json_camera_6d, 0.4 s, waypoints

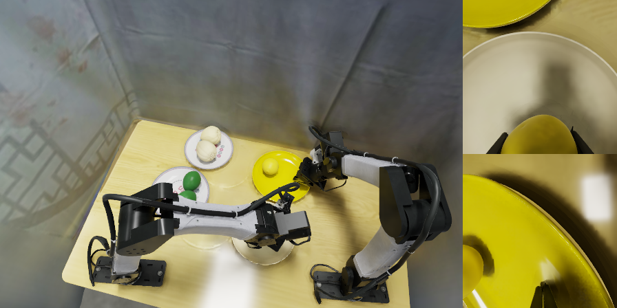R 223 84 947, -46 26 85, 78 57 24, 0. L 107 222 812, 16 23 96, 82 51 -26, 49. Camera 855, 1 -54 -84
{"right": {"position": [0.223, 0.084, 0.947], "rotation": [0.424, -0.777, 0.466, 0.783, 0.573, 0.244], "gripper": 0.000}, "left": {"position": [0.107, 0.222, 0.812], "rotation": [0.543, -0.833, 0.106, 0.824, 0.505, -0.255], "gripper": 0.049}}

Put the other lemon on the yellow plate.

{"right": {"position": [0.223, 0.094, 0.950], "rotation": [0.415, -0.768, 0.488, 0.789, 0.571, 0.227], "gripper": 0.000}, "left": {"position": [0.117, 0.205, 0.790], "rotation": [0.513, -0.855, 0.072, 0.831, 0.474, -0.290], "gripper": 0.042}}
